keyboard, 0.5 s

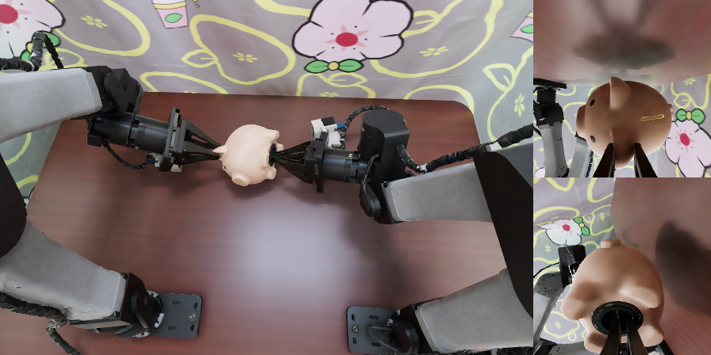R 10 468 233, -94 23 26, 15 95 -29, 8. L -114 456 244, 87 49 -2, 1 2 100, 19. Camera 560, -3 92 38, 100 3 0

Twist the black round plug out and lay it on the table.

R> a1 L> x19
